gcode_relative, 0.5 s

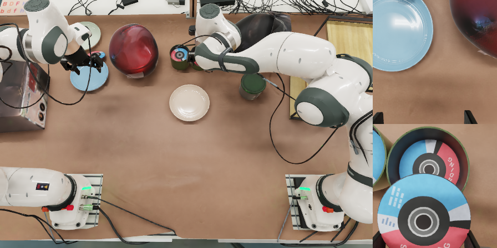R 589 -40 110, 10 1 -100, 11 -99 0, 88. L 480 449 214, 1 -1 -100, 10 -100 1, 88. Camera -37 23 1038, 32 1 -95, 0 -100 -2

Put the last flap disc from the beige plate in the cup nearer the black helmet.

T1 G91 G1 X0.5 Y-0.4 Z-0.5 A0.0 B0.0 C0.0 S70.4
T2 G91 G1 X-22.8 Y68.1 Z2.1 A0.2 B0.5 C0.3 S88.6
